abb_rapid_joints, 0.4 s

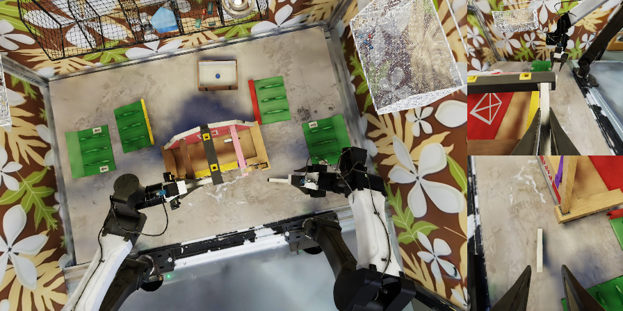R joints -27 71 38 -61 -38 -103, 187 -278 88, 20 57 -79, 96 -27 4, 43. L joints -24 78 39 13 60 24, 243 32 205, 4 -97 -22, -100 -5 0, 11. Camera 248 -70 867, 8 -2 -100, -21 -98 0
T_ROB_R: MoveAbsJ [-26.7,71.3,38.4,-61.5,-37.5,-103.0], vmax, fine, tool0;
T_ROB_R: g_MoveTo 42.7;
T_ROB_L: MoveAbsJ [-24.1,78.0,38.5,12.8,59.9,23.6], vmax, fine, tool0;
T_ROB_L: g_MoveTo 11.5;

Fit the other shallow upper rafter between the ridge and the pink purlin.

T_ROB_R: MoveAbsJ [-26.3,74.3,34.8,-58.5,-39.8,-104.0], vmax, fine, tool0;
T_ROB_R: g_MoveTo 42.4;
T_ROB_L: MoveAbsJ [-24.1,78.0,38.5,12.8,60.0,23.6], vmax, fine, tool0;
T_ROB_L: g_MoveTo 0.0;
